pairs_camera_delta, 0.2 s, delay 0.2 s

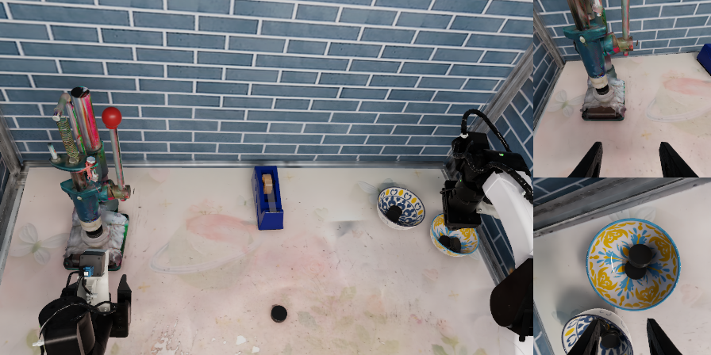R 427 93 1011, 11 48 87, -11 88 -46, 44. L -269 176 735, -10 -46 88, 99 8 15, 54. Camera 888, 14 -62 -77

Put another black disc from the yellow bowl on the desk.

R: position x=+26 y=+32 z=+20 rotation rx=-6.7 ry=+7.0 rz=+8.5 grip=-1 | L: position x=+0 y=+0 z=+0 grip=+1
